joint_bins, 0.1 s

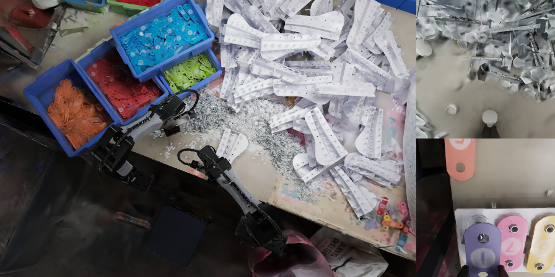R joints 60 102 70 -61 0 -33, 152 -44 63, -1 -3 -100, 100 6 -1, 23. L joints -16 95 50 -38 4 27, 271 220 14, 9 -10 -99, -69 -72 1, 1. Camera 51 -40 1408, 16 7 -98, 41 -91 0

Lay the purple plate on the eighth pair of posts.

128 128 127 129 128 128 35 128 128 128 128 128 128 0
